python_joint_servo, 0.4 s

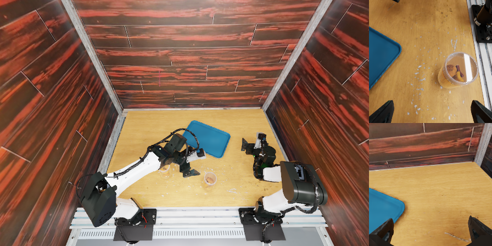R joints -9 88 16 59 -9 3, 378 -340 113, 97 0 -23, -1 -100 -7, 92. L joints -43 80 57 -30 32 33, 203 2 166, 2 -73 -68, -100 -5 2, 92. Camera -112 56 881, 64 1 -77, -1 -100 -1
right.servo_j([-0.159, 1.540, 0.282, 1.027, -0.157, 0.048])
right.gripper.move(0.092)
left.servo_j([-0.742, 1.402, 0.996, -0.518, 0.559, 0.584])
left.gripper.move(0.092)

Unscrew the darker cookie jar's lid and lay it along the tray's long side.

left.servo_j([-0.853, 1.454, 1.004, -0.507, 0.624, 0.681])
